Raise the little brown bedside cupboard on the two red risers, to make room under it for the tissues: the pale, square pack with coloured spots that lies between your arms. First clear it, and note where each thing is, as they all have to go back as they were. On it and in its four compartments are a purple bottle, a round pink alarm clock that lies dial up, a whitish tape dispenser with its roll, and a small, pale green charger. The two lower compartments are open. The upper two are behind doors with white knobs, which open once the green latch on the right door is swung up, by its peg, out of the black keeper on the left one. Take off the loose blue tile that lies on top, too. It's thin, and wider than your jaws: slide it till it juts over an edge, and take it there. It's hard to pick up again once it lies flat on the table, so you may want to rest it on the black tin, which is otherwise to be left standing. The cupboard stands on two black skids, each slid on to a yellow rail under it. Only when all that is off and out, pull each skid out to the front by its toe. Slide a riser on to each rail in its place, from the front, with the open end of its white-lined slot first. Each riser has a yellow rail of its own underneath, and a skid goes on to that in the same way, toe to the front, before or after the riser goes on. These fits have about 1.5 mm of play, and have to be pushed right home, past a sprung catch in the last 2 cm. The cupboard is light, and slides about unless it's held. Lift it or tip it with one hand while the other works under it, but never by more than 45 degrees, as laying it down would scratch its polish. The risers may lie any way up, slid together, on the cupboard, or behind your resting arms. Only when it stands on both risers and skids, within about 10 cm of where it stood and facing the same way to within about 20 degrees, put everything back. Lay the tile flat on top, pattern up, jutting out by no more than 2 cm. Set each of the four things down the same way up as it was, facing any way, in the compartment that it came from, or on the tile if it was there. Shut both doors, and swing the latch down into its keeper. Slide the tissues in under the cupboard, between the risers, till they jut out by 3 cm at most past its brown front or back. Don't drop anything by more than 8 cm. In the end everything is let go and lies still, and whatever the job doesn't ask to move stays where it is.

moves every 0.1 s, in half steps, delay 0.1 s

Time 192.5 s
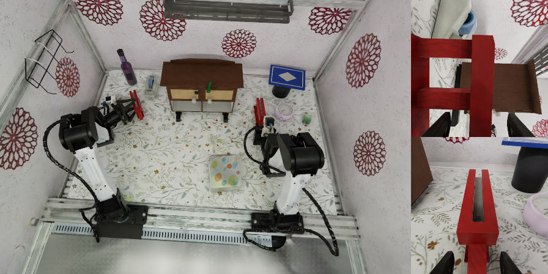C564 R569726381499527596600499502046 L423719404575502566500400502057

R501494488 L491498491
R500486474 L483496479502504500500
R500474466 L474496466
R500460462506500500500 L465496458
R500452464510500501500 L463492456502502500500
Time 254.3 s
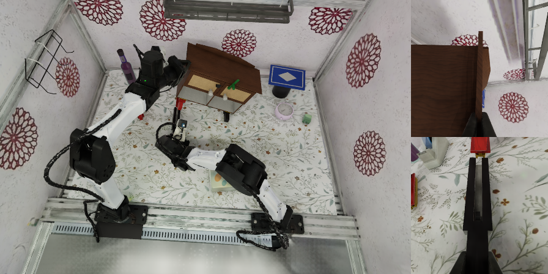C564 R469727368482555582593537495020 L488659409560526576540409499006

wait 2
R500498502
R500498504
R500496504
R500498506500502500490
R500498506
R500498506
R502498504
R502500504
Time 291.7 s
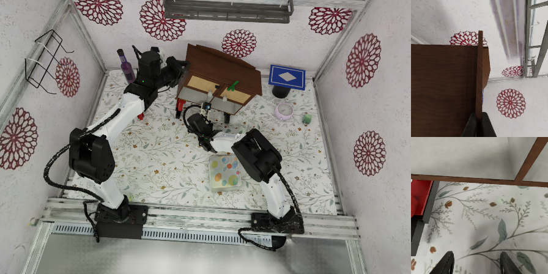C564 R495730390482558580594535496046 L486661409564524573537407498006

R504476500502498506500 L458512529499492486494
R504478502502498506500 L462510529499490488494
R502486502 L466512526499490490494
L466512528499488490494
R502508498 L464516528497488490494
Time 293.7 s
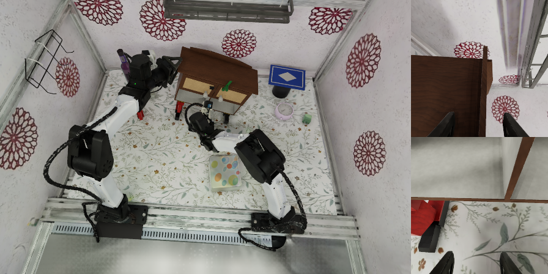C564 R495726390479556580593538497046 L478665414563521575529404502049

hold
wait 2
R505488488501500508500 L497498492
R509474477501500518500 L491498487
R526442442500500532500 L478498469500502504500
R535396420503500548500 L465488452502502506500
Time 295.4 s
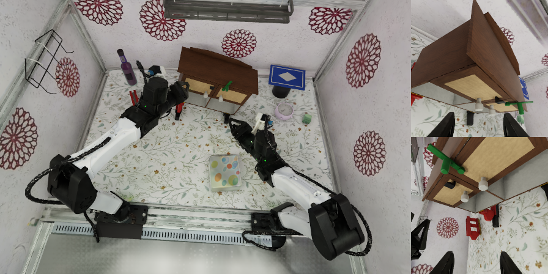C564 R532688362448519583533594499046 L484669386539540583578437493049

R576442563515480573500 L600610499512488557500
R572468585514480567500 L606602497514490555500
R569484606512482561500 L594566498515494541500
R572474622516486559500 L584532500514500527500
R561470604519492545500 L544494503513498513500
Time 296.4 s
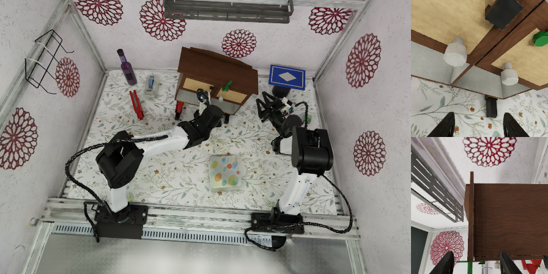C564 R561692396449486585473596500047 L510699384521549585596473492049

R498490502504496502500 L506480500
R498492502 L504486500
R498496502 L500492498
L500498496
L500500496
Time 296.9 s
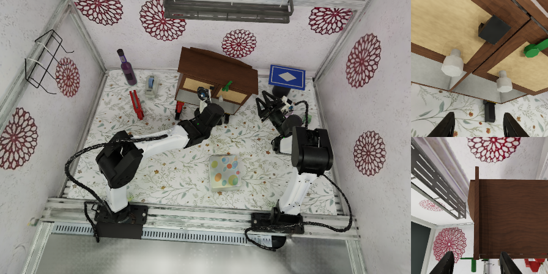C564 R560690395447484583472596501047 L511696384521547586596473492049

hold
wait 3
R498498504
R497498508
R491496519500500502500
R484498525
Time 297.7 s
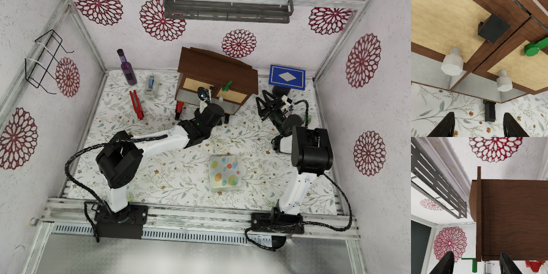C564 R561689396447483583472596502047 L511696384520547586596474492049

R487502521
R483504521496500502500
R483506519
R483506521
R483506519496500504500
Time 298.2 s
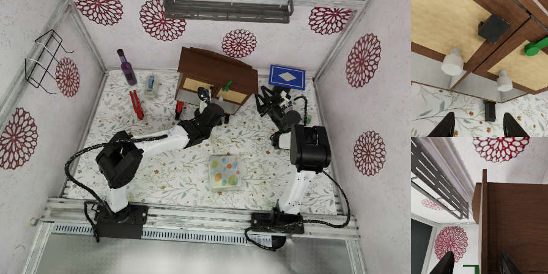C564 R559687400446481582472596504047 L511696384520547586596474492049

R485506517
R487508517
R487504517
R487504515
R489506511
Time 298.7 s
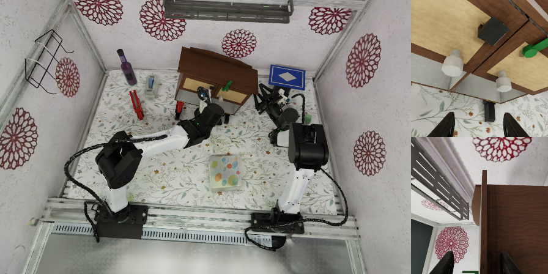C564 R558687403446480582471596505047 L511696384521547586596473491049

R490510507494502502500
R492512505494502502500
R492510505
R492510505494500502460
R494510502496500500460
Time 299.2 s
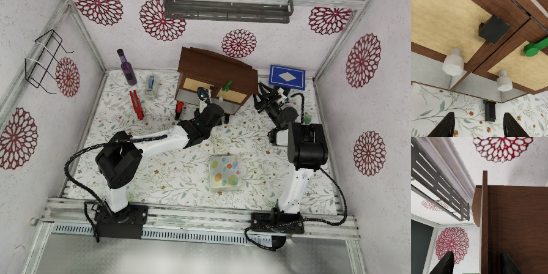C564 R557687403446479582470595505047 L511696384520547586596474492049

R498506502496500500475
R500500500500502500495
R500500500500500500495
R500500500500500500495
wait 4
R496500504496502496495
R490500507491502493495
R480486507491502485495
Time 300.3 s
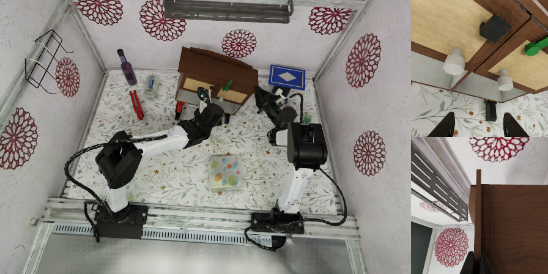C564 R556688404446481582470595502006 L511696384521547586596474491049

R472474508489502481496
R464458504492502474496
R458450501496500470496
R454448499500498468496
R452450499500498468496
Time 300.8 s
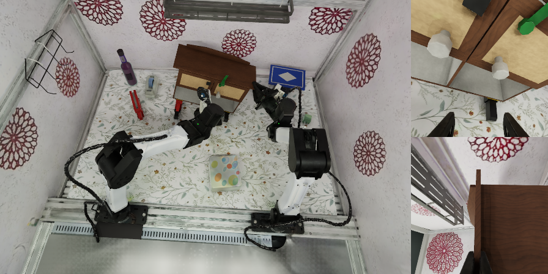C564 R552682405447490584477597497006 L511696384521547586596474491049

R454450497500498468496
R454450497498498468496
R454452495498498468496
R454454495498498470496
R454458495498500470496
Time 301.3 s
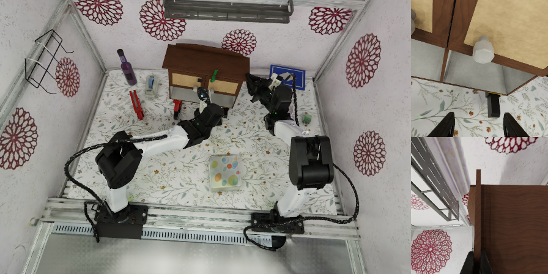C564 R543671406445498584492600497006 L511696384521547586596474491049

R453458493498500470496
R451458493498500470496
R451458493498498470496
R449460493498498470496
R449462491498498470496
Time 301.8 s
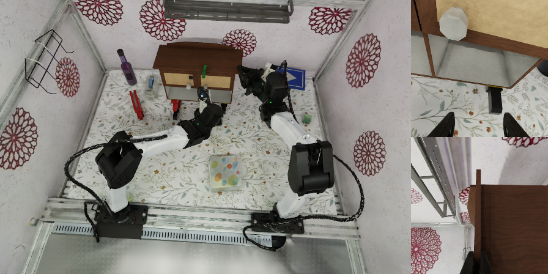C564 R534662407446506584505600496006 L511696384521547586596474491049

R449464489498498470496
R449466489498500470496
R451468491498498472496
R455472493498498474496
R470480496499498480496
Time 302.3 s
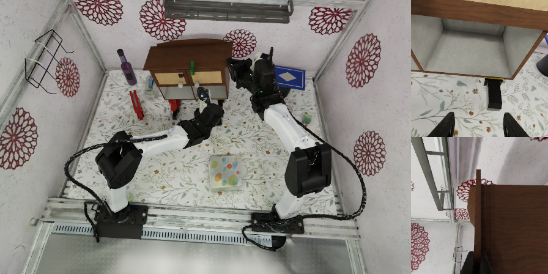C564 R523654407447514584519598496006 L511696384521547586596474491049

R478482495501496486496 L508500501
R484482495501496490496 L516500503
R486480495503494492496 L520500505502498500500
R486478495504494494496 L521498509
R490482495504494494496 L521502513
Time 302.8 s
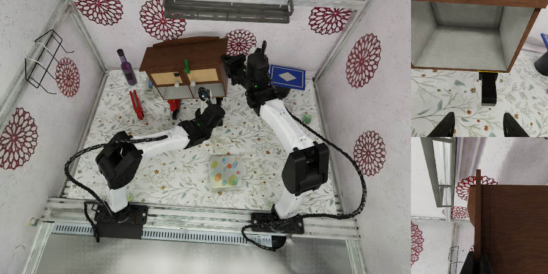C564 R519651407448517584524597495006 L512695383522547586596473490049

R491484493504494496496 L519508515502494502500
R493484492504494496496 L517510517500494504500
R495486492504494496496 L519510515500494504500
R495486492504494496496 L513508513500494504500
R495486492504494496496 L507508512502494504500
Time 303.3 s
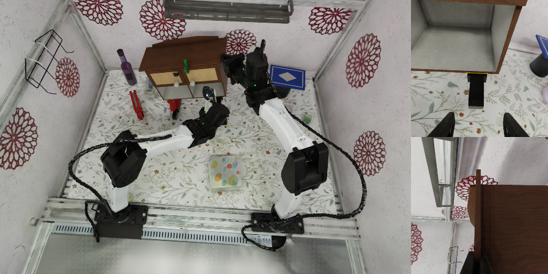C564 R518650408448518584525597495006 L516695384522546586596472490049

R498486494504494496496 L503510510500494504500
R498488494504496498496 L501512512500494504500
R498492494 L501510512500494504500
R500494496 L501510512
R500494496 L501508508
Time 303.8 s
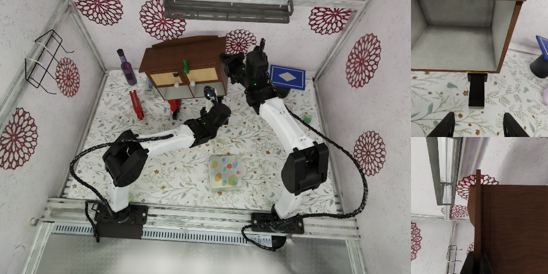C564 R518650407448518583527596496006 L517695385521546586596473491049

R500494496 L498506504
R500494496
R500494496
R500494496
R500494496
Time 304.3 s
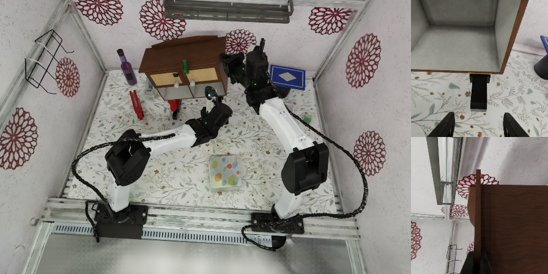C564 R518649407447518583527596496006 L517696386519546587596474493049

R500496498
R500494496
R500494496
R500496498
R500496498
R500496498
R500496498
R500496498
R502496498
R502496498
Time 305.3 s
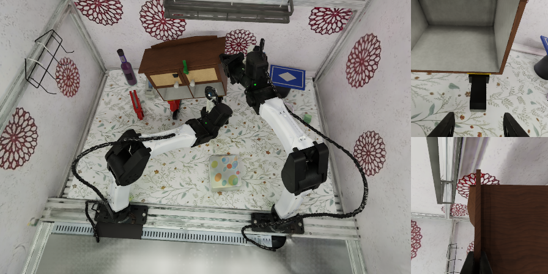C564 R517650407447518583527596497006 L517696386519546587596474493049

R502496498
R500496498
R500496498
R500496498
R502496500 L503506510
R500496500 L505510520
R500496500 L509520540
R500496500 L510524553500502500500
R502496500 L508520554
R500496500 L501514550
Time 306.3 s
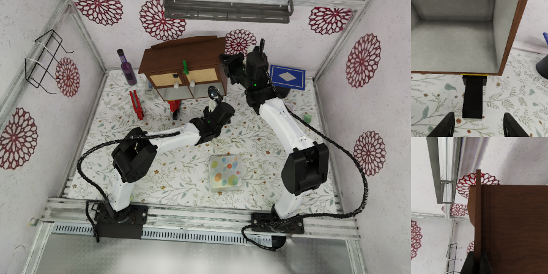C564 R518650407447518583527596497006 L519700390518547586597475493049

R500496500 L500502532
R500496500 L503494520
R500496500 L503490512
R500496500 L501490512
R500496500 L499492510502504500495
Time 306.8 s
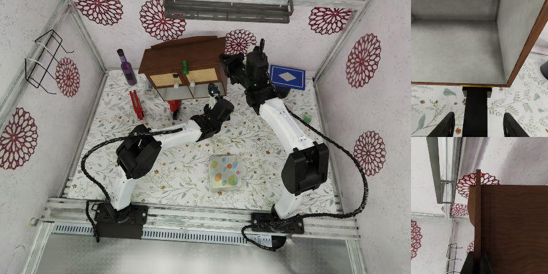C564 R518650407447518583527596497006 L519702393518547586597475493049

R502496500 L499494510500504500495
R500496500 L499494510500502500494
L499494508500500500494
R500496500 L498500502500500500494
R502496500 L498506498500500502494
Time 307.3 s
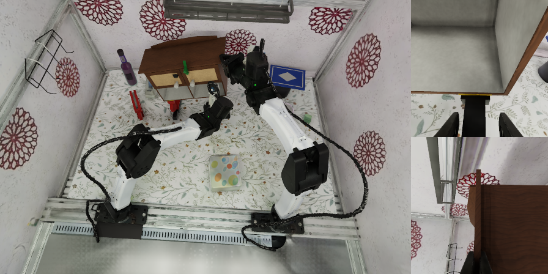C564 R518650407447518583527596497006 L519701395520546586596474492040

L498508498498500502494
L498508498498500502494
L498508498498500500494
L498506498498500500494
L498506498500500500494
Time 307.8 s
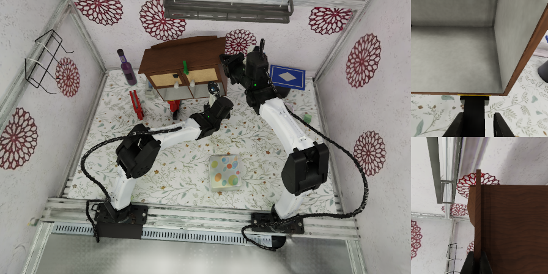C564 R518650407447518583527596497006 L520701395520546586596474491029

L498506498500500500494
L498506498500500500494
L498504498500500500494
L500502498500500500494
L502500498500500500494
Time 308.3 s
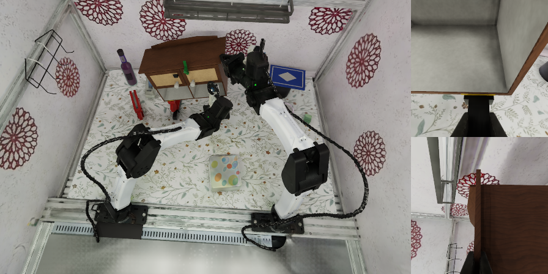C564 R518650407447518583527596497006 L519701395520547586596475492020

L500500498500500500495
L500500498500500500495
L502500498500500500507
hold
hold
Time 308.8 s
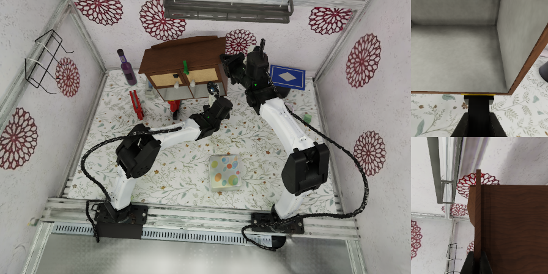C564 R518650407447518583527596497006 L519701395520546586596474492020

hold
L500500496
L500500494
L497500486
L497500480
L492500474
L492500466
L491500451
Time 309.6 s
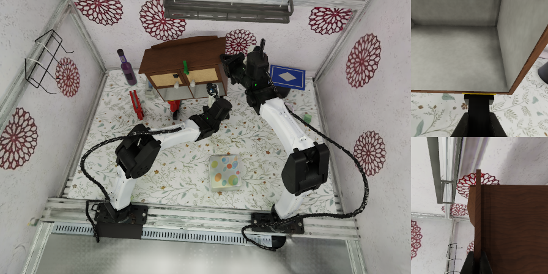C564 R518650407446518583527596497006 L519701395520545587596473492020

L492500438
R502496502 L491498426
R502496502 L489496429496496502500
R502496502 L490496447
R502496502 L493496452
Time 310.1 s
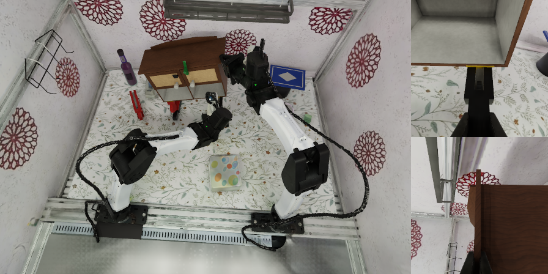C564 R518650406446518582527596496006 L518702386520545587596474492020

R502496502 L493496456496500502500
R502496502 L493496456
R500496502 L493496458
R500496502 L496496464
L496494466
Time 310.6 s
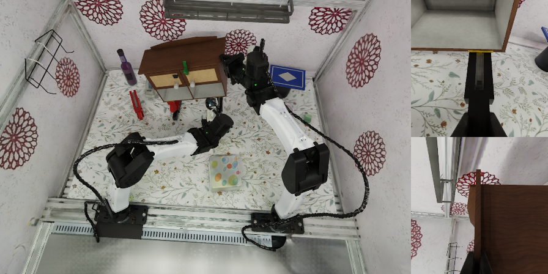C564 R518650406446518582527596496006 L517702379519545587596474493020

L494494468
L494494466
L494492470
L494492476
L495492482
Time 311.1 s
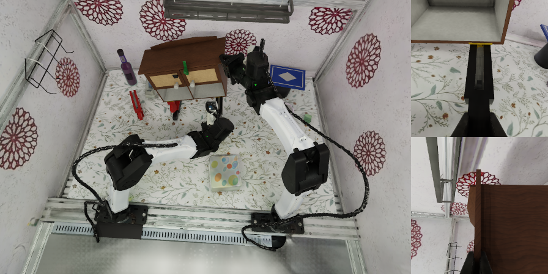C564 R518650406446518582527596496006 L517702376519546587596474493020

L495492484
L495492486
L495492486
L495492488
L498494494
